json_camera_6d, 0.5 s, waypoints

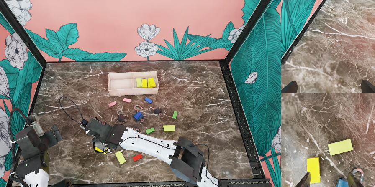R -187 201 840, -43 20 88, 48 -77 42, 53. L -420 173 799, -33 -25 91, 90 -37 22, 91. Camera 920, 0 -49 -87
{"right": {"position": [-0.187, 0.201, 0.840], "rotation": [-0.765, -0.598, -0.239, 0.476, -0.775, 0.416], "gripper": 0.053}, "left": {"position": [-0.420, 0.173, 0.799], "rotation": [-0.285, -0.892, -0.350, 0.900, -0.374, 0.222], "gripper": 0.091}}

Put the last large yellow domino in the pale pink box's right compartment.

{"right": {"position": [-0.212, 0.241, 0.849], "rotation": [-0.803, -0.538, -0.258, 0.392, -0.802, 0.451], "gripper": 0.054}, "left": {"position": [-0.420, 0.173, 0.799], "rotation": [-0.285, -0.893, -0.348, 0.901, -0.374, 0.222], "gripper": 0.091}}
